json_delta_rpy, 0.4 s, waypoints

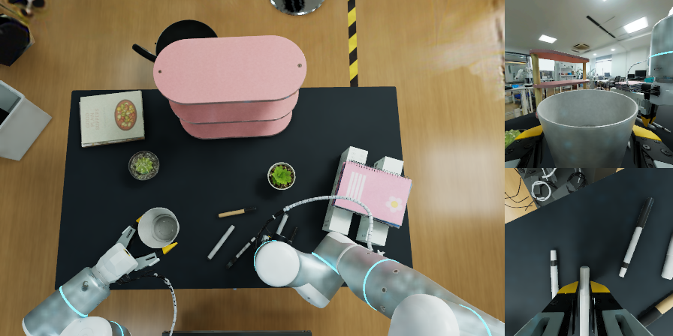R 609 -137 21, -2 0 -100, 41 91 -1, 13. L 653 200 168, 68 -70 -19, -72 -70 0, 110. Camera 645 -67 1207, 18 0 -98, 2 -100 0

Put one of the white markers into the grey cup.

{"right": {"position": {"x": 6.6, "y": 6.3, "z": 96.2}, "rotation": {"roll": 9.7, "pitch": 7.2, "yaw": -8.9}, "grip": 0.00}, "left": {"position": {"x": -0.1, "y": 0.0, "z": -0.3}, "rotation": {"roll": 0.0, "pitch": 0.0, "yaw": -0.1}, "grip": 0.49}}
